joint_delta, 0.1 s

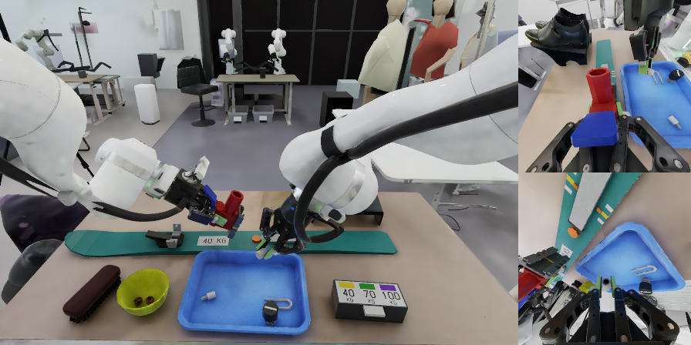R joints 26 5 10 -131 48 144 46, 429 -11 93, -4 53 -84, -70 -62 -36, 18. L joints -25 13 12 -122 -74 124 127, 548 108 107, 4 -81 -59, -100 -5 0, 45. Camera -99 1 590, 88 1 -47, 1 -100 0

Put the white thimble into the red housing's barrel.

R484495503503578491334482 L500500500500500500500460
